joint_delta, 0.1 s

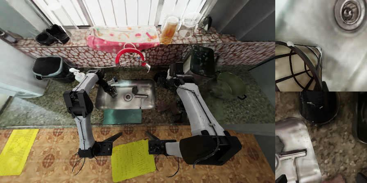R joints -3 102 87 -51 2 13, 426 -264 158, 40 -6 -91, -27 -96 -6, 94. L joints 1 147 122 -71 17 58, 462 194 -18, -11 -29 -95, -81 -53 25, 4. Camera 161 -45 675, 38 -2 -92, -2 -100 1

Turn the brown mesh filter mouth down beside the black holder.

R494393425461386586501 L493457464516482492496
